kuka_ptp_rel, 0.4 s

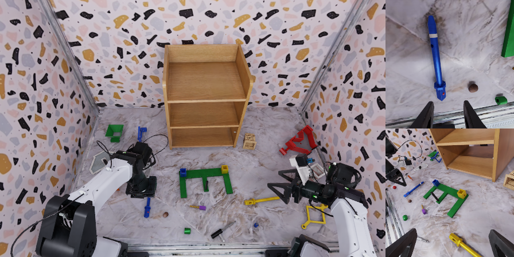R joints -24 53 37 -47 -66 -40, 220 -244 189, 55 73 -40, 65 -68 -34, 90. L joints -16 81 53 -59 10 -13, 213 218 83, -2 -14 -99, -4 -99 14, 35. Camera -127 69 883, 64 -3 -77, -2 -100 2

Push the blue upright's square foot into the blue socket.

L: PTP_REL {A1 -1.71, A2 2.53, A3 -0.84, A4 2.11, A5 0.35, A6 -0.33}
L: GRIP(33.9)
